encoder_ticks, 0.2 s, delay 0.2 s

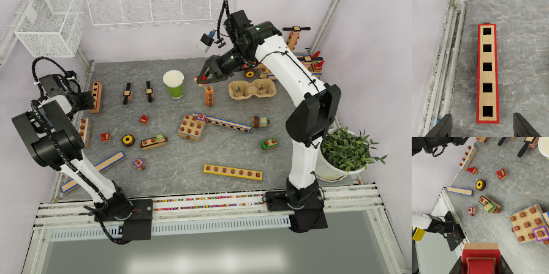R joints 26 113 118 -70 -47 1, 345 1 284, -6 79 -61, 56 -48 -68, 31. L joints 29 105 67 -10 15 18, 440 490 99, 68 8 -73, 9 -100 -3, 57. Camera -163 7 844, 47 -1 -88, -6 -100 -2
2344,3331,3396,1253,1515,2063,31,2374,3246,2813,1929,2219,2250,57

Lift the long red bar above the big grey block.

2342,3333,3400,1250,1514,2061,0,2358,3289,2832,1957,2228,2230,57
